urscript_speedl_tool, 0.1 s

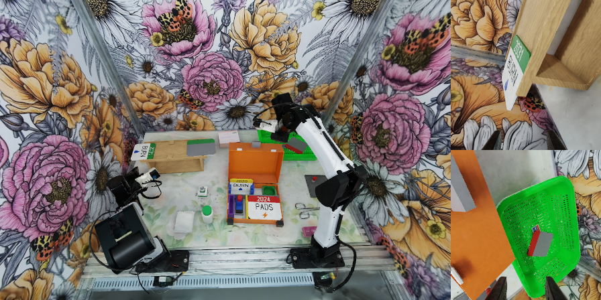R 230 597 600, 3 85 53, 28 -51 81, 35. L -395 732 486, -14 30 94, 36 90 -24, 41. Camera 881, 0 76 65, 100 0 0

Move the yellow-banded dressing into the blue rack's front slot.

speedl(in_tool([0.065, -0.097, -0.053, 0.21, 0.17, -0.10]), a=5) # right
rq_move(158) # right
speedl(in_tool([-0.062, 0.023, 0.039, 0.18, 0.12, 0.27]), a=5) # left
rq_move(142) # left
